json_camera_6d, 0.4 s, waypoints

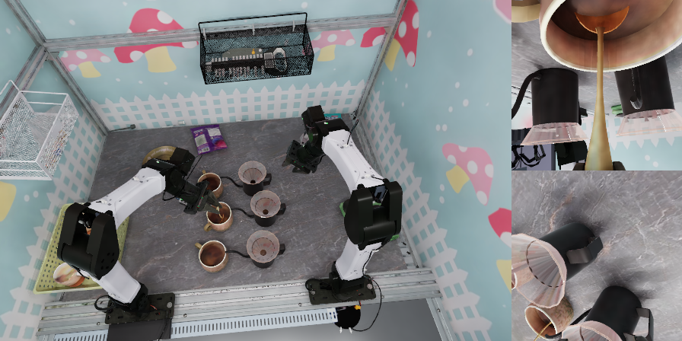R 113 -13 907, -40 37 84, 85 48 20, 39. L -122 122 873, 71 51 49, 31 -85 43, 16. Camera 933, -2 -55 -84
{"right": {"position": [0.113, -0.013, 0.907], "rotation": [0.326, -0.796, 0.510, 0.854, 0.479, 0.201], "gripper": 0.039}, "left": {"position": [-0.122, 0.122, 0.873], "rotation": [-0.636, 0.152, 0.756, 0.307, -0.849, 0.429], "gripper": 0.016}}

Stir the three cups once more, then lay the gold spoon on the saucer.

{"right": {"position": [0.113, -0.014, 0.906], "rotation": [0.327, -0.796, 0.510, 0.856, 0.477, 0.197], "gripper": 0.040}, "left": {"position": [-0.127, 0.081, 0.833], "rotation": [-0.655, 0.140, 0.742, 0.314, -0.843, 0.436], "gripper": 0.000}}
